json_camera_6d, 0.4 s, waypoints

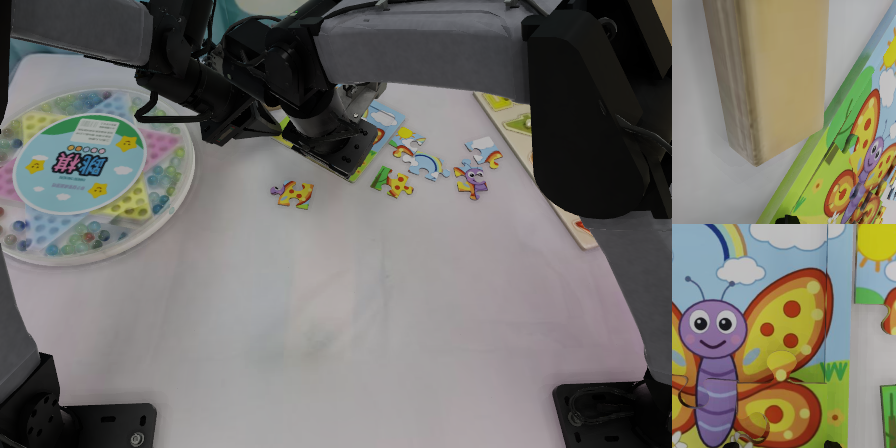R 8 -93 647, 20 19 96, 83 49 -26, 40. L -90 -139 676, 63 23 74, 74 -48 -48, 0. Camera 533, 3 -51 -86
{"right": {"position": [0.008, -0.093, 0.647], "rotation": [0.517, -0.854, 0.058, 0.833, 0.486, -0.264], "gripper": 0.040}, "left": {"position": [-0.090, -0.139, 0.676], "rotation": [-0.246, -0.846, 0.472, 0.736, -0.480, -0.478], "gripper": 0.000}}

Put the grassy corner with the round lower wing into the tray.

{"right": {"position": [0.007, -0.094, 0.647], "rotation": [0.519, -0.853, 0.057, 0.833, 0.489, -0.257], "gripper": 0.036}, "left": {"position": [-0.092, -0.135, 0.678], "rotation": [-0.243, -0.839, 0.486, 0.754, -0.479, -0.450], "gripper": 0.000}}
